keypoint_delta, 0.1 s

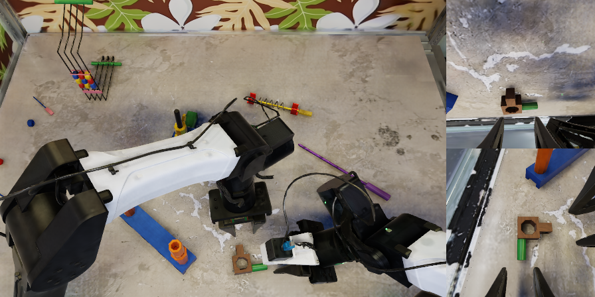R 95 668 124, -69 72 -8, -13 -2 99, 27. L 31 652 181, 12 94 -31, 99 -8 14, 32. Camera 720, -1 88 48, 100 1 0

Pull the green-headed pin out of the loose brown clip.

L497513494483502491491495492
